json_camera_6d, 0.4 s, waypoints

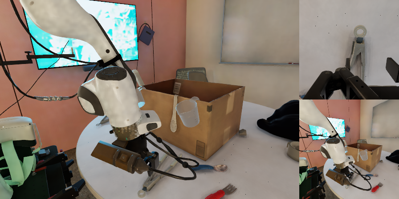R -25 234 532, 17 86 48, -85 -12 51, 63. Camera 460, -5 -96 -29
{"arm": {"position": [-0.025, 0.234, 0.532], "rotation": [-0.499, 0.494, -0.712, -0.850, -0.121, 0.512], "gripper": 0.063}}

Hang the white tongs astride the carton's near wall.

{"arm": {"position": [-0.013, 0.296, 0.552], "rotation": [-0.498, 0.483, -0.720, -0.852, -0.119, 0.510], "gripper": 0.062}}
